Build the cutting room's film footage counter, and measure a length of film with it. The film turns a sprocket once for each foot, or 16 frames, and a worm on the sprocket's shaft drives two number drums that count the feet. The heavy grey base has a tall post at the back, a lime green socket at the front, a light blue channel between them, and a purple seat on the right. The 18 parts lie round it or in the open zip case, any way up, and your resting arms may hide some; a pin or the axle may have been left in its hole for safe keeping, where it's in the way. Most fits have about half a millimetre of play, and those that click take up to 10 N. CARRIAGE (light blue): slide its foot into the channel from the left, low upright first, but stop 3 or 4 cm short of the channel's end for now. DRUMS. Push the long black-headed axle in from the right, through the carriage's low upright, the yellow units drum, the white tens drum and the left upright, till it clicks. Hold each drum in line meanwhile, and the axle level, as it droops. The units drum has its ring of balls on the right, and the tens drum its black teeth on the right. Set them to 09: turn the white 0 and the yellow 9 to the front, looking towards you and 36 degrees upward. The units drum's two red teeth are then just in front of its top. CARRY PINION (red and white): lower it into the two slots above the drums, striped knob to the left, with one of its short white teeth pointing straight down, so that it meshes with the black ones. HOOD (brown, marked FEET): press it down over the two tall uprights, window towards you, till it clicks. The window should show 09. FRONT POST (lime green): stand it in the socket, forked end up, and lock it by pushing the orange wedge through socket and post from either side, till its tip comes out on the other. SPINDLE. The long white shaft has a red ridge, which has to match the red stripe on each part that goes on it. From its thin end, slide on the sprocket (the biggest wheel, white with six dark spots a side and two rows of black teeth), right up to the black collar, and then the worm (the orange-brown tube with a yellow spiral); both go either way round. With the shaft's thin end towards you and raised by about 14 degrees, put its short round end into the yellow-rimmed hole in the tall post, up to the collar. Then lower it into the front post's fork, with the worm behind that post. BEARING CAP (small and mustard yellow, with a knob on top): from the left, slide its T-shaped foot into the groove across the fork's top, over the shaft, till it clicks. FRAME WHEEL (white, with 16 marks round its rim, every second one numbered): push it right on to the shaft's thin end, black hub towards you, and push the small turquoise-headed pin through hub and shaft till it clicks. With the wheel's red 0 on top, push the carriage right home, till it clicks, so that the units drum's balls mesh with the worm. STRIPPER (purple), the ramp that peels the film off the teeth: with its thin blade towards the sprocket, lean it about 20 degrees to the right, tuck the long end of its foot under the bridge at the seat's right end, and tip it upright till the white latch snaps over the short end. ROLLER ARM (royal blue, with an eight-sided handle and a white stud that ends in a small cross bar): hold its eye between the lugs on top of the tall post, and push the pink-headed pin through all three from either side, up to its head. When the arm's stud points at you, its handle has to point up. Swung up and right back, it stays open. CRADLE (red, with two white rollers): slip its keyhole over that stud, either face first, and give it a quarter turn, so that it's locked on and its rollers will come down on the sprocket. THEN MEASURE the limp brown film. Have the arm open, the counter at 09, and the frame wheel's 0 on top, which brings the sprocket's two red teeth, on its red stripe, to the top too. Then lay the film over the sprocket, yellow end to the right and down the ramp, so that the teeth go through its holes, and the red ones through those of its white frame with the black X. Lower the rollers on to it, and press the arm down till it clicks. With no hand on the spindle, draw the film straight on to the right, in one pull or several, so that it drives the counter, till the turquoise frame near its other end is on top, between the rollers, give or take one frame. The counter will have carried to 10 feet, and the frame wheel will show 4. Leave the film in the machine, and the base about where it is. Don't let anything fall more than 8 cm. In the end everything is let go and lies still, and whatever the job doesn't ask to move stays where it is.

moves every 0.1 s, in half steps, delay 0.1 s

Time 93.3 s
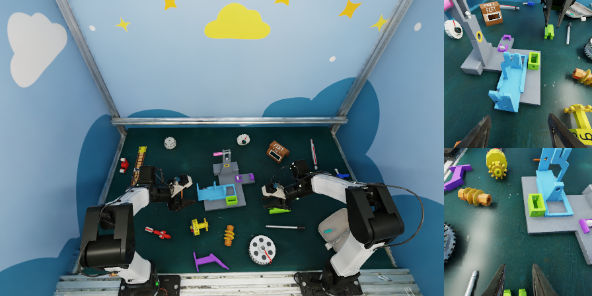C552 R553713349422562496492496600032 L479706356581551529532503405065

R557510457493498493500
R557510454493498493500
R559512451493498493500
R571514445491500491500
R575514443491500491500
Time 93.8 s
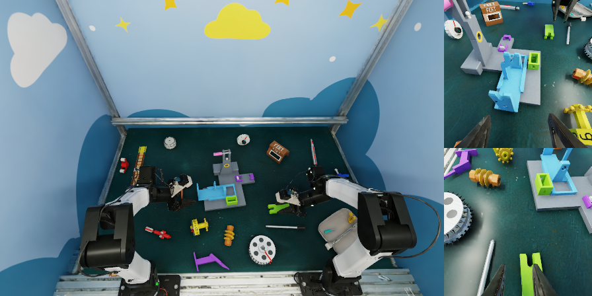C552 R567714343425566500495495600032 L479706356581551529532503405065

R574514440491500491500
R569514441490498493500
R547510450491496496500
R537508455491496496500
R531506456490498498500
